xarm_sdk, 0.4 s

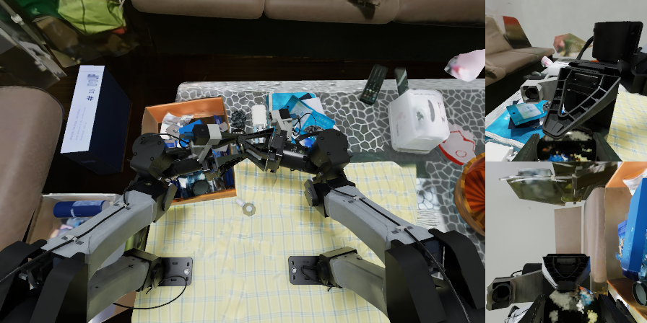R 276 -9 212, 27 96 -1, -3 -1 -100, 47. L 268 -2 219, 26 -97 0, -97 -26 1, 47. Camera 51 -5 698, 36 -1 -93, -1 -100 0
right.set_servo_cartesian([276.3, -9.4, 212.4, -90.7, 1.3, -15.5])
right.set_gripper_position(435)
left.set_servo_cartesian([267.7, -1.7, 218.7, 110.9, -89.3, -6.1])
left.set_gripper_position(435)

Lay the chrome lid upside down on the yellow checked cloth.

right.set_servo_cartesian([272.5, -9.2, 212.4, -90.6, 0.8, -15.0])
right.set_gripper_position(391)
left.set_servo_cartesian([267.8, -1.2, 217.9, 120.0, -89.4, -15.0])
left.set_gripper_position(782)
